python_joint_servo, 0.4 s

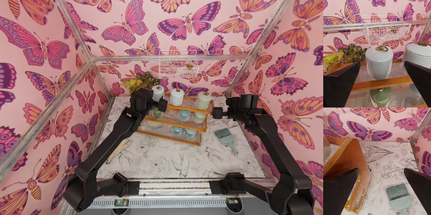R joints 1 70 73 -44 -1 -1, 353 -296 279, 76 3 -65, 4 -100 -1, 86. L joints -30 77 76 -13 -9 -2, 390 107 372, 91 -35 -23, -36 -93 -1, 85. Camera -48 69 800, 63 0 -77, -1 -100 -1
right.servo_j([0.014, 1.226, 1.281, -0.768, -0.025, -0.012])
right.gripper.move(0.086)
left.servo_j([-0.526, 1.338, 1.333, -0.236, -0.154, -0.030])
left.gripper.move(0.085)

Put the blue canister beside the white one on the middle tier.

left.servo_j([-0.572, 1.306, 1.242, -0.179, -0.175, -0.036])
left.gripper.move(0.086)
